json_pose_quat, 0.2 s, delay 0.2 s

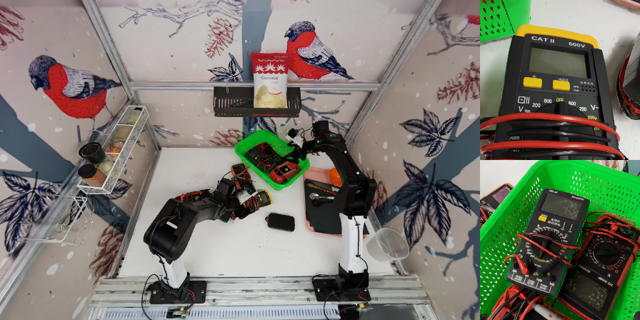R 555 -162 179, 33 70 -63, 91 -41 2, 89. L 331 27 61, 26 -76 -60, -93 -35 4, 66. Camera -91 91 887, 64 -2 -77, -1 -100 1
{"right": {"position": [0.555, -0.162, 0.179], "rotation": [0.226, -0.756, -0.492, -0.368], "gripper": 0.089}, "left": {"position": [0.331, 0.027, 0.061], "rotation": [0.269, 0.741, -0.501, 0.358], "gripper": 0.066}}

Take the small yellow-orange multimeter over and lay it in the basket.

{"right": {"position": [0.437, -0.139, 0.229], "rotation": [0.303, -0.676, -0.581, -0.336]}, "left": {"position": [0.347, 0.059, 0.142], "rotation": [0.300, 0.695, -0.543, 0.364], "gripper": 0.026}}
